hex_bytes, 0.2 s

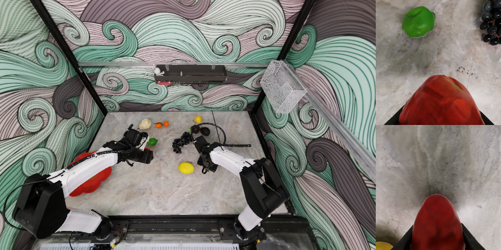R 115 761 351, 11 97 23, 89 1 -46, 52. L -227 704 375, 17 91 37, 97 -9 -24, 72. Camera 799, 0 76 65, 100 0 0

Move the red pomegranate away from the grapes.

7FA80F7FD7F07F97FC7F26A079E8AF8028537EC465
